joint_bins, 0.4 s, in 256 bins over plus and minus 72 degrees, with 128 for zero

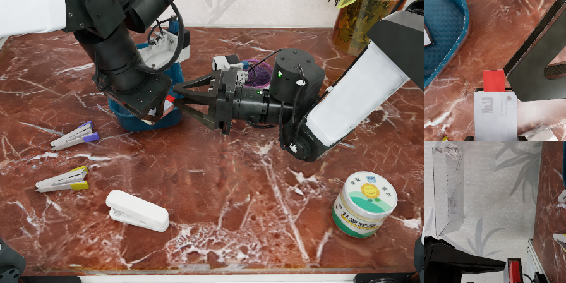R joints 38 113 40 74 -43 91, 283 61 163, 16 99 2, 0 2 -100, 29. L joints -38 84 70 -58 -1 2, 252 111 161, 24 -18 -95, -64 -77 -1, 30. Camera -164 24 571, 65 -2 -76, -1 -100 2

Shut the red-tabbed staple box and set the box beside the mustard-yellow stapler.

128 128 128 128 128 128 74 129 128 128 128 128 128 76
